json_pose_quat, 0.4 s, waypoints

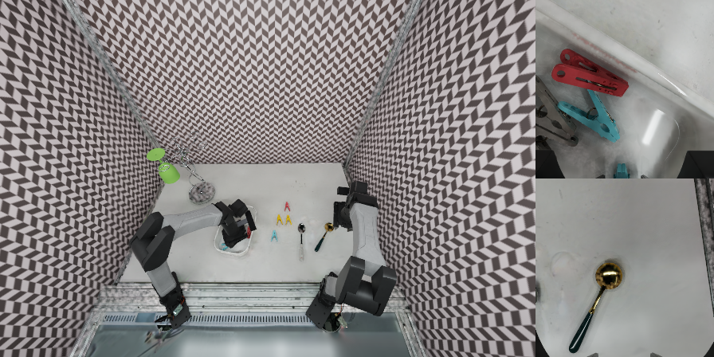R 229 -386 136, 29 -8 -95, -18 -98 3, 48. L 215 103 22, -6 -16 -99, -93 -34 11, 33. Camera -113 -88 881, 64 2 -77, 0 -100 -2
{"right": {"position": [0.229, -0.386, 0.136], "rotation": [0.026, 0.985, -0.086, 0.149], "gripper": 0.048}, "left": {"position": [0.215, 0.103, 0.022], "rotation": [0.083, 0.820, -0.567, 0.020], "gripper": 0.033}}

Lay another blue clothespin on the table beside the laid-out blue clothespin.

{"left": {"position": [0.216, 0.103, 0.021], "rotation": [0.079, 0.822, -0.563, 0.018]}}
